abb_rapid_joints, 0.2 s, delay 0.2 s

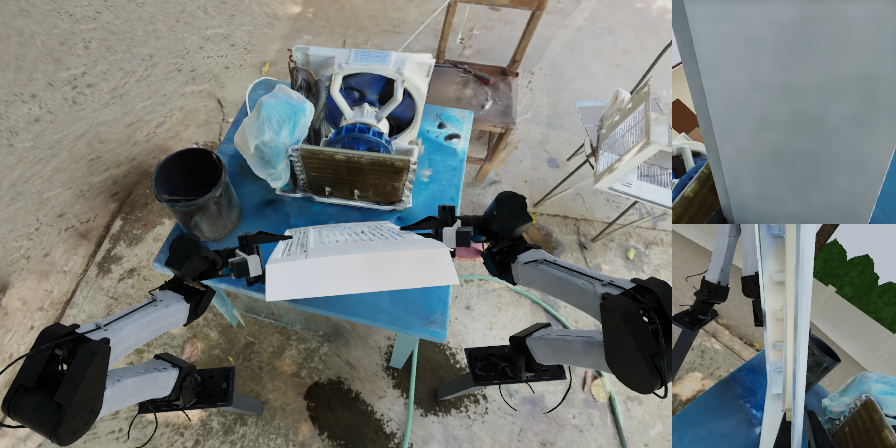R joints 20 74 30 48 -69 -33, 227 -125 258, 2 100 3, 81 -3 59, 11. L joints -26 73 23 54 59 32, 213 113 236, 9 -100 4, -80 -9 -59, 54. Camera -110 24 882, 51 -1 -86, -7 -100 -3
T_ROB_R: MoveAbsJ [19.9,73.5,29.6,48.0,-69.1,-32.8], vmax, fine, tool0;
T_ROB_R: g_MoveTo 10.8;
T_ROB_L: MoveAbsJ [-25.6,72.6,23.0,53.9,59.4,32.4], vmax, fine, tool0;
T_ROB_L: g_MoveTo 54.3;

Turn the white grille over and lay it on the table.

T_ROB_R: MoveAbsJ [20.9,72.1,29.1,44.6,-68.2,-57.3], vmax, fine, tool0;
T_ROB_R: g_MoveTo 0.0;
T_ROB_L: MoveAbsJ [-24.4,75.3,21.7,60.7,62.9,52.8], vmax, fine, tool0;
T_ROB_L: g_MoveTo 13.2;
